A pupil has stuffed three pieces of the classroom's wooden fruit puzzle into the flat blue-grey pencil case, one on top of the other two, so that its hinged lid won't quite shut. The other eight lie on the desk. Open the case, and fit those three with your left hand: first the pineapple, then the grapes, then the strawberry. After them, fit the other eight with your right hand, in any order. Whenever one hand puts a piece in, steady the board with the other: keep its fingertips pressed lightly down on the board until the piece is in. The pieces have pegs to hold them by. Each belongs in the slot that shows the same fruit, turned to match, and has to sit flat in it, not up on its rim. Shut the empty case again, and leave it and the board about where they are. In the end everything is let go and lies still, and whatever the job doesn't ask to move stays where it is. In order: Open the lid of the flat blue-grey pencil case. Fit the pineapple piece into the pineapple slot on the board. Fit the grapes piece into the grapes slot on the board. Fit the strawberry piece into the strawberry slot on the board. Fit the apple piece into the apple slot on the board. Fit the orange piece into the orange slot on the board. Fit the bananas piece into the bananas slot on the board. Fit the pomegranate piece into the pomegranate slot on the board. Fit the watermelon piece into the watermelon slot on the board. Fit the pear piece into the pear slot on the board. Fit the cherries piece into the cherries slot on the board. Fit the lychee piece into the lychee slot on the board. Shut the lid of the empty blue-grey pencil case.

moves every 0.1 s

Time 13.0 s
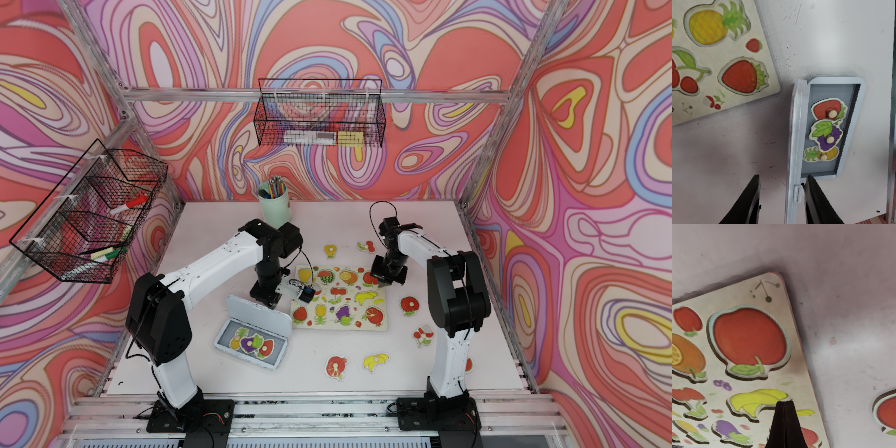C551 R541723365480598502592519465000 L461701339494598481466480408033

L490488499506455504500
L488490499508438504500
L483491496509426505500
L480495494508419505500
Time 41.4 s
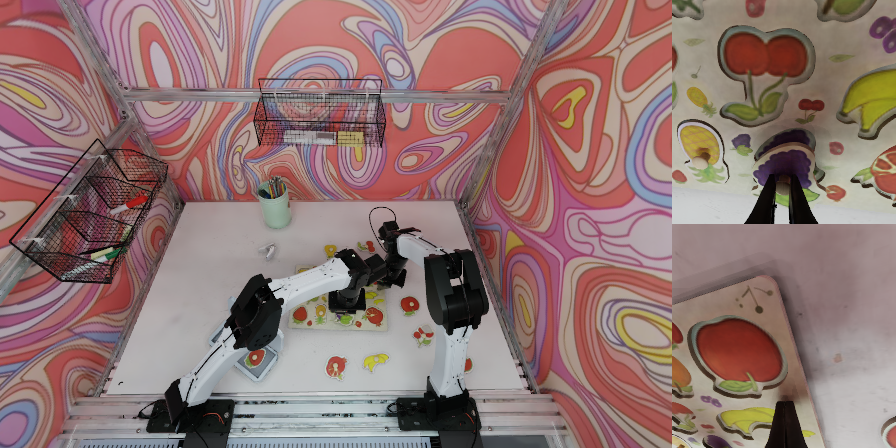C551 R541728365480598502592520466000 L509726340497600501600503494011

L500502505
L499502504
L499501504
L499501504
L499501504
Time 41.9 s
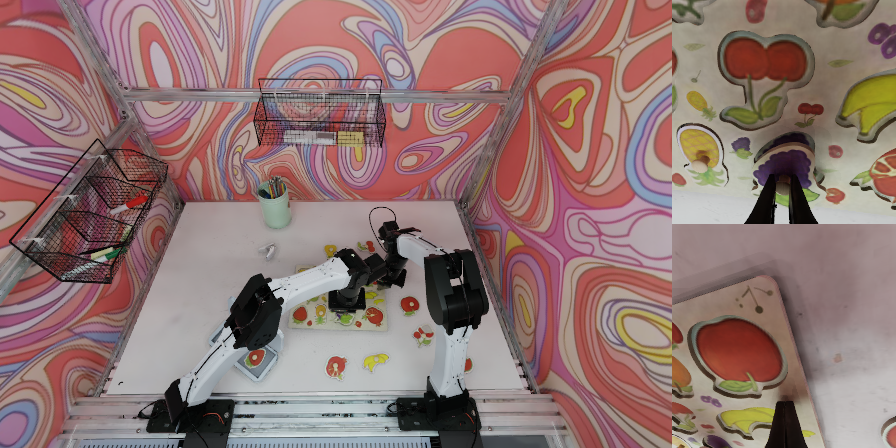C551 R541728365480598502592520466000 L509726341497600501600503495011

L499501502
hold
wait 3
L503502498500501500490
L505502497
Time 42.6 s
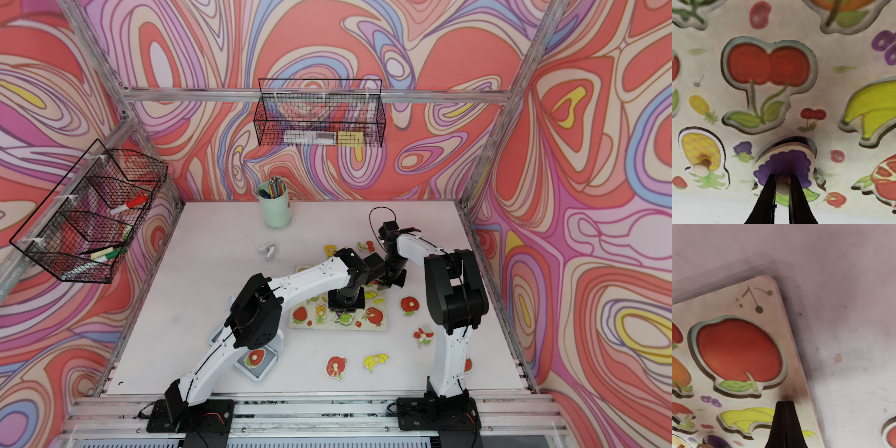C551 R541728365480598502592520466000 L508727341497600501600503495011

L504502498
L503500499
L503498499
L503499499
L502503499500501500490
L501507498499501501490
L501508498
L501509498
L501509498
L501509498
L501509498
L501509498
L501509498
L501509498
L501509498
L500509498
L503500499500501499490
L505492500501501498490
L504497499
L502503498500501500490
L502503498
L502503498
L503501498500501500514
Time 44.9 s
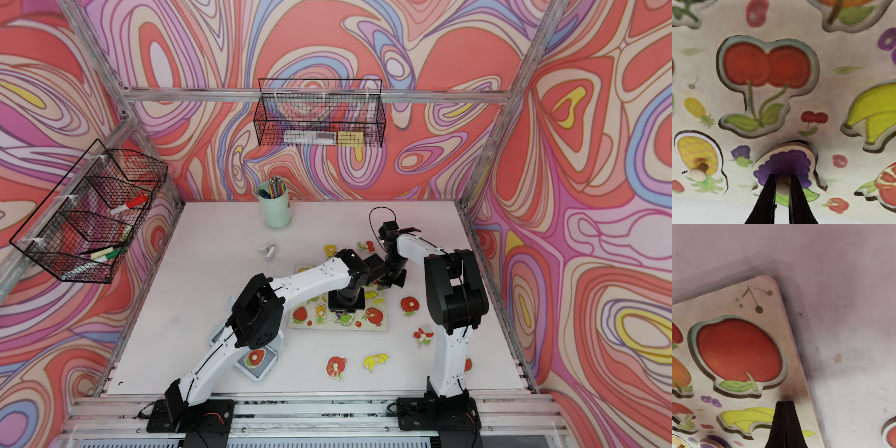C551 R541728365480598502592520466000 L508728341497600501600503495011

L503500499
L505501499501501499500
L505498498501501498489
L506498498501501498489
